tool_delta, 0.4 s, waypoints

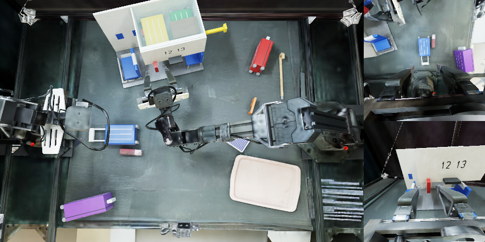R -87 727 282, -24 0 97, 97 2 24, 41. L -277 662 99, 30 95 0, 0 0 -100, 62. Camera 867, -1 99 17, 100 1 0

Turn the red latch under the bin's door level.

R495501501499500497499 L500500500499500499500
